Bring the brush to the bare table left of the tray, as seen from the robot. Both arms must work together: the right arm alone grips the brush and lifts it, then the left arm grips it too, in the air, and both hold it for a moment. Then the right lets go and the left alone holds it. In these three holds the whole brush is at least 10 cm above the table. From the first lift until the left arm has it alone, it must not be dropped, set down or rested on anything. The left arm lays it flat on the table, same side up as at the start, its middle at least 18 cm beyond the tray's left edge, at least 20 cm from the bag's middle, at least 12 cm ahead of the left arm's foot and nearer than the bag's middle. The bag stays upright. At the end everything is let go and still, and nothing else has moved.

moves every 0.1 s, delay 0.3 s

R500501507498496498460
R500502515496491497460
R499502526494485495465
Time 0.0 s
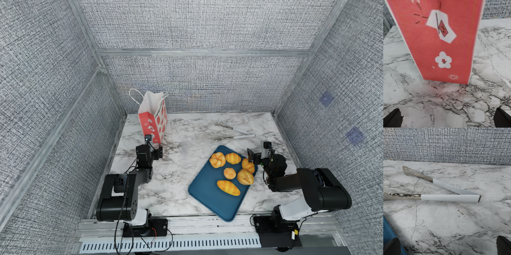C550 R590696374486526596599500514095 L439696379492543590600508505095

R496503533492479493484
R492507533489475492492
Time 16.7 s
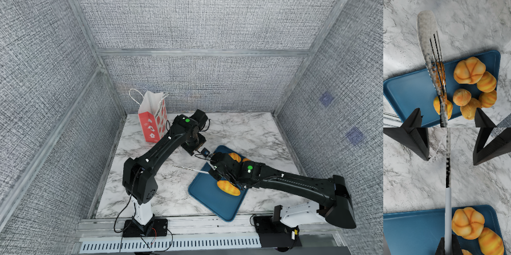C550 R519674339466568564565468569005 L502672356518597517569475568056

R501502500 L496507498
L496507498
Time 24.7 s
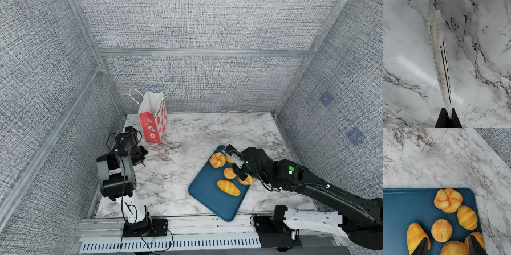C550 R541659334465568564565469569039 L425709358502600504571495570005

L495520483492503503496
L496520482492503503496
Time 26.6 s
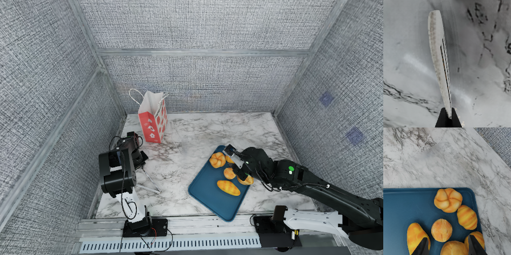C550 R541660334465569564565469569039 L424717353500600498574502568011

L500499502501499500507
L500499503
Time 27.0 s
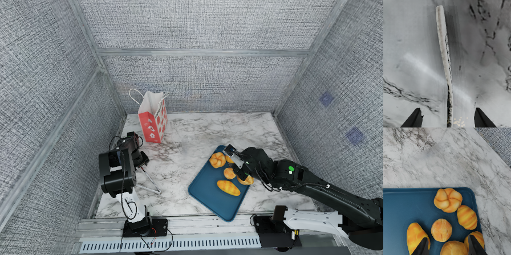C550 R541660334465569564565469569039 L424717353500600497574502568055

L499488501
L500476500
L500457498
L500441498
L500439496
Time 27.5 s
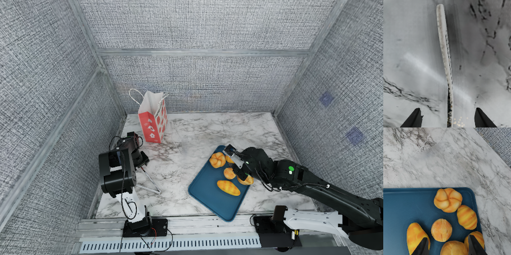C550 R541660334465569564565469569039 L424717352500600496574503568055

L500446492
L501467489
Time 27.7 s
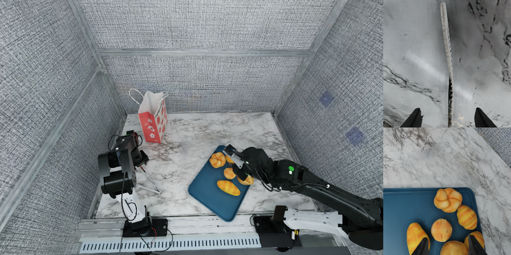C550 R541660334465569564565469569039 L424712353500600496574503568055

L501483489
L501491492
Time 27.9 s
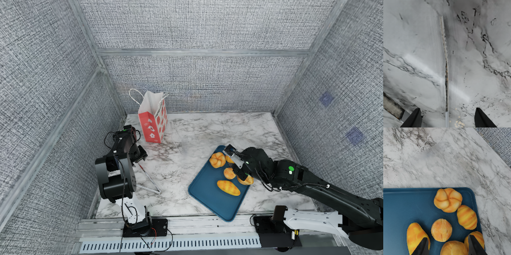C550 R541660334465569564565469569039 L424702354499600500574501568055

L500492496
L500492499
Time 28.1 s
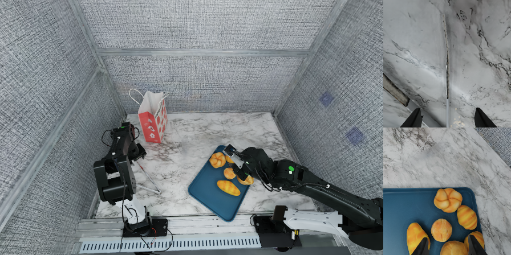C550 R541660334465569564565469569039 L424698353500600498574501568055

L499492500
L499492501
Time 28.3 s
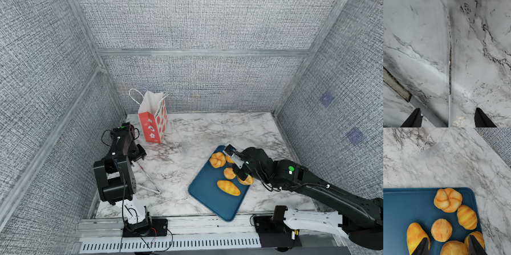C550 R541660334465569564565469569039 L424698352500600496574503568055

L499493502
L500496502
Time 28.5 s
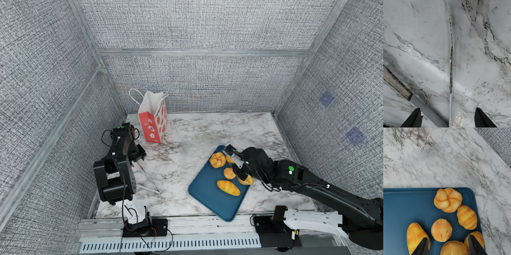C550 R541660334465569564565469569039 L424698351500600495573503568055

hold
hold
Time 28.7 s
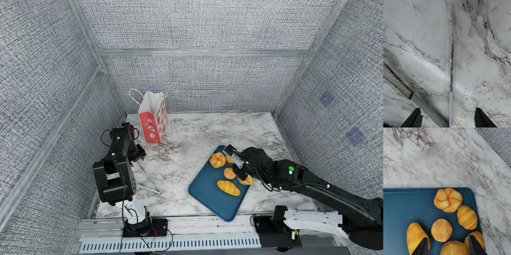C550 R541660334465569564565469569039 L424697351500600496573502568055

hold
hold
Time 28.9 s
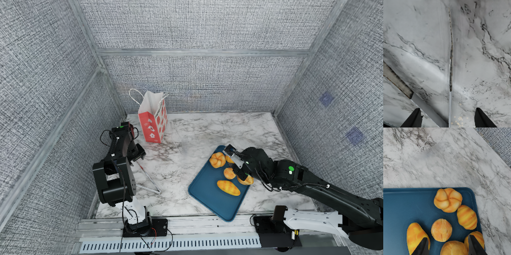C550 R541660334465569564565469569039 L424696351500600497573502568055

hold
hold
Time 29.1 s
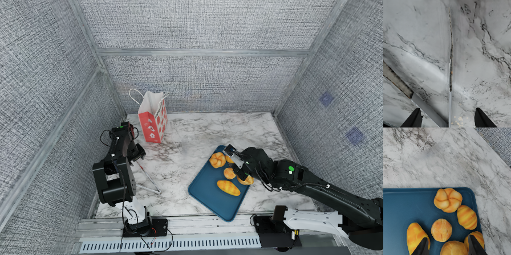C550 R541660334465569564565469569039 L424696351500600497573502568055

hold
hold
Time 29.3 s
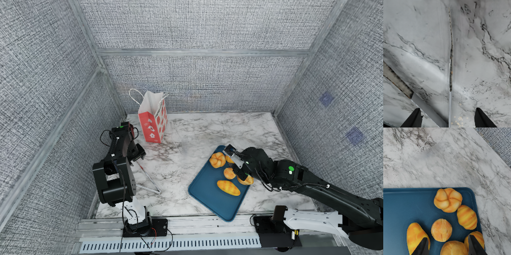C550 R541660334465569564565469569039 L424696351500600497573502568055

hold
hold
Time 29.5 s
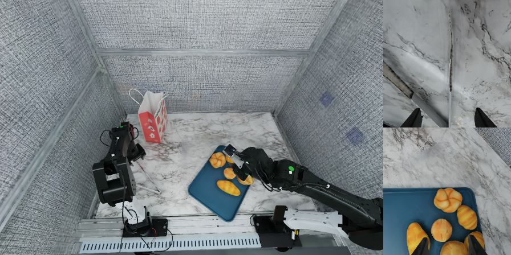C550 R541660334465569564565469569039 L424696351500600497573502568055

hold
hold
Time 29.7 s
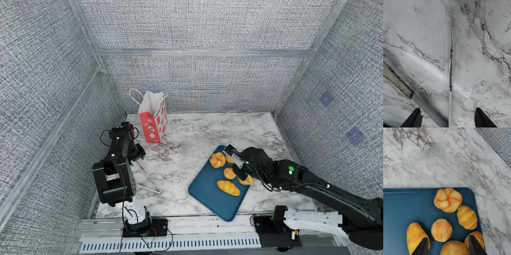C550 R541660334465569564565469569039 L424696351500600497573502568055

hold
hold
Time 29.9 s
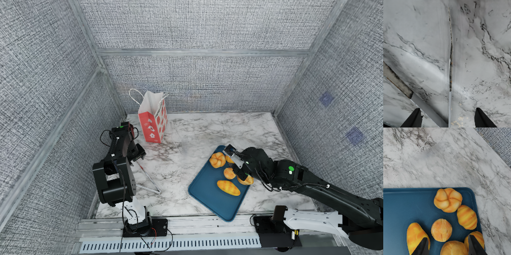C550 R541660334465569564565469569039 L424696351500600497573502568055

done
